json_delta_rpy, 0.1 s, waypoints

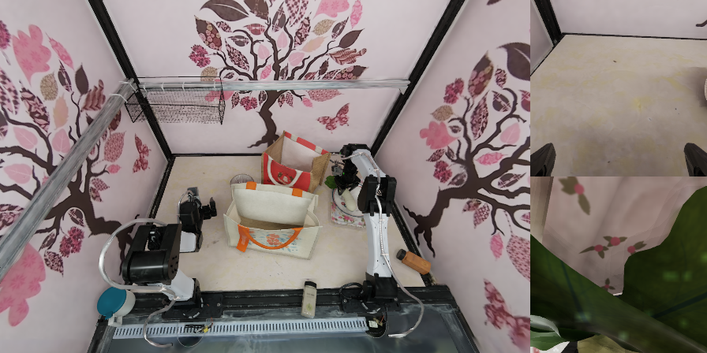R 464 -340 29, -17 -4 -98, 26 -97 -1, 42. L 382 330 96, 93 10 -36, 10 -99 -1, 96. Camera -131 68 878, 64 -2 -77, -3 -100 1

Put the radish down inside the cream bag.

{"right": {"position": {"x": -3.2, "y": 0.3, "z": -1.5}, "rotation": {"roll": 0.4, "pitch": 0.5, "yaw": 0.2}, "grip": 0.38}, "left": {"position": {"x": 0.0, "y": 0.0, "z": 0.1}}}
